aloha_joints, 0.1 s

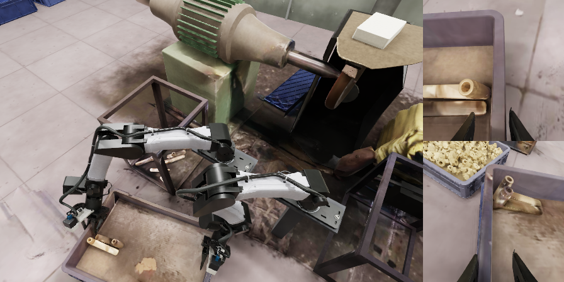R joints 131 167 44 72 -43 -54, -299 21 149, -83 -9 -55, -25 95 21, 36. L joints 132 173 114 -10 -41 -54, -442 468 143, -68 -24 -70, -27 96 -7, 36. Camera -385 -54 1031, 50 34 -80, 56 -83 0
[2.311, 3.026, 1.988, -0.169, -0.709, -0.938, 0.39, 2.278, 2.908, 0.774, 1.248, -0.754, -0.948, 0.39]

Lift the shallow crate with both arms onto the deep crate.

[2.294, 2.964, 1.921, -0.180, -0.696, -0.958, 0.70, 2.270, 2.830, 0.712, 1.226, -0.781, -0.925, 0.70]
